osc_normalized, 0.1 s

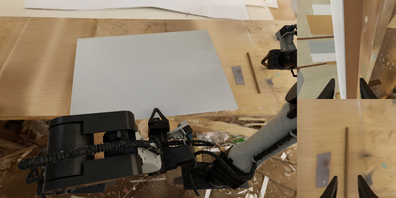R 396 -495 97, 56 -2 -83, -4 -100 -1, 32. L 205 -47 39, 97 3 -24, -24 0 -97, 40. Camera -26 -1 617, 46 -3 -89, -3 -100 2

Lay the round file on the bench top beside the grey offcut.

[0.000, 0.000, 0.000, 0.000, 0.000, 0.000, 0.31, 0.000, 0.000, 0.000, 0.000, 0.000, 0.000, 0.14]
